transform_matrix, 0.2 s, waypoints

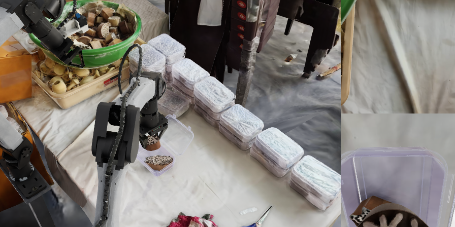R 355 3 83, 0 -2 -100, 100 -7 0, 54. L 281 281 302, 46 0 -89, 2 -100 1, 93. Camera -118 -596 917, 50 53 -68, 73 -68 0
right matrix: 0.073 0.997 -0.002 0.355 0.997 -0.073 -0.023 0.003 -0.023 -0.001 -1.000 0.083; gripper: 0.054
left matrix: 0.886 0.019 0.463 0.281 0.022 -1.000 0.001 0.281 0.463 0.009 -0.886 0.302; gripper: 0.093

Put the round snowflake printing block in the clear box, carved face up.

right matrix: 0.059 0.998 0.002 0.355 0.998 -0.059 -0.019 0.018 -0.019 0.003 -1.000 0.061; gripper: 0.013
left matrix: 0.886 0.019 0.463 0.281 0.022 -1.000 0.000 0.281 0.463 0.010 -0.886 0.302
